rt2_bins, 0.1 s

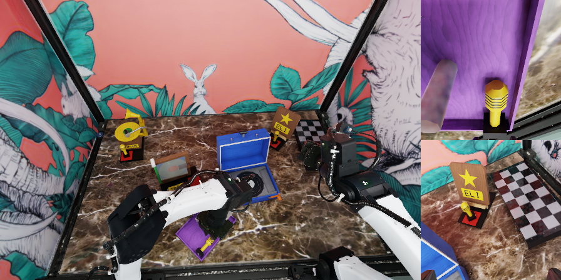R 306 -299 267, 82 -25 -52, -40 -90 -19, 77. L 128 51 66, -20 19 -96, -70 -71 0, 23. Camera -86 54 827, 63 -3 -78, -6 -100 -1

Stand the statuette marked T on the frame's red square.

0 128 126 128 128 128 127 49 128 128 128 128 129 127 198
